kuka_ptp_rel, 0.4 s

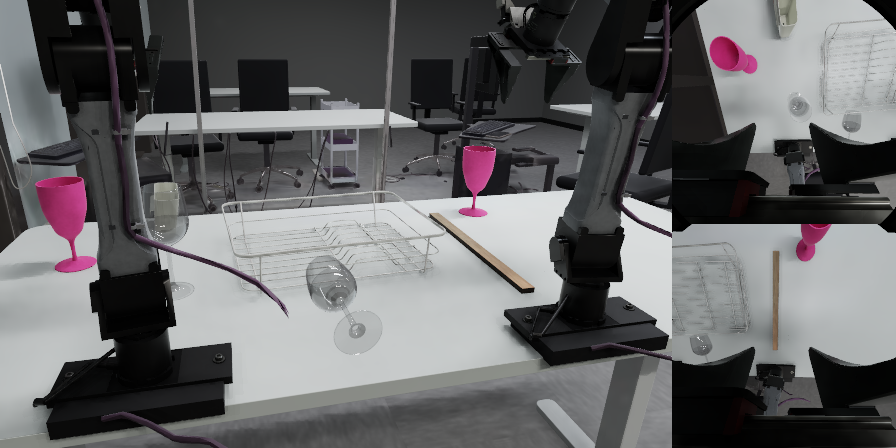R joints -10 84 111 -88 -6 -10, 271 -348 326, 50 2 -87, 2 -100 -1, 87. L joints 10 85 111 -86 5 11, 278 352 322, 50 0 -87, -3 -100 -1, 87. Camera -539 190 401, 92 -21 -34, -22 -98 0

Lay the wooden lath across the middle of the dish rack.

R: PTP_REL {A1 1.56, A2 -2.29, A3 -9.60, A4 6.12, A5 1.19, A6 1.83}
